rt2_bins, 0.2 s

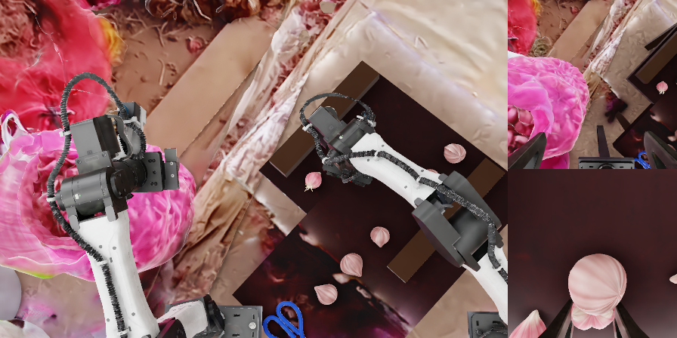R 331 19 18, 4 4 -100, -33 -94 -5, 35. L 272 361 323, 42 1 -91, 1 -100 0, 94. Camera 5 -15 1280, 25 19 -95, 3 -98 -19

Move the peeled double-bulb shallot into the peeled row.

0 127 128 143 128 128 130 169 128 128 128 128 128 128 0
